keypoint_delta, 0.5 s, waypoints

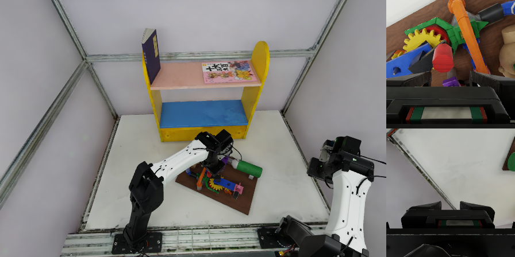R 478 658 321, 22 91 36, -89 3 46, 31. L 77 733 381, 14 98 13, -64 -1 77, 49. Camera 877, -1 76 65, 100 2 0

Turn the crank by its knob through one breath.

R500500500496501502504500498 L498499498496502501501501494
